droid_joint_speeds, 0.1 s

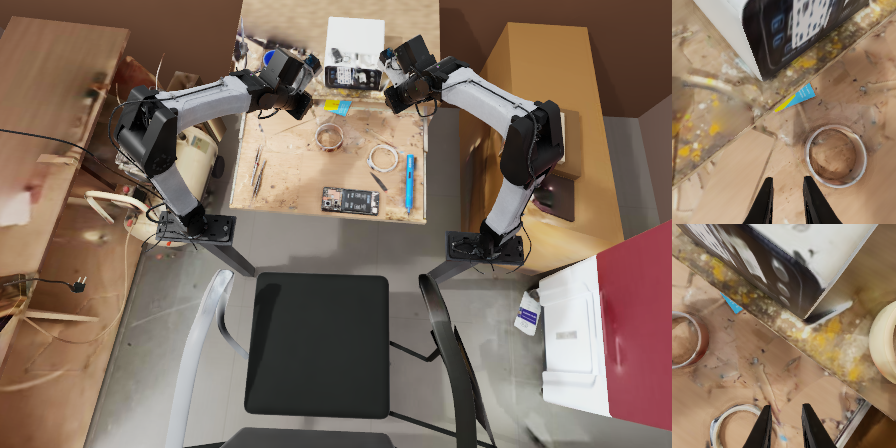R joints 38 106 86 -41 0 0, 364 -116 142, 38 30 -88, 61 -79 -1, 23. L joints -40 97 69 -23 -1 -1, 345 116 136, 49 -38 -79, -62 -78 -1, 23. Camera -267 4 985, 30 1 -95, 7 -100 1

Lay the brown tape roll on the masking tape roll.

[0.22, 0.17, 0.04, 0.19, -0.01, 0.00, 0.76, 0.29, -0.14, 0.13, -0.33, 0.04, 0.04, 0.75]
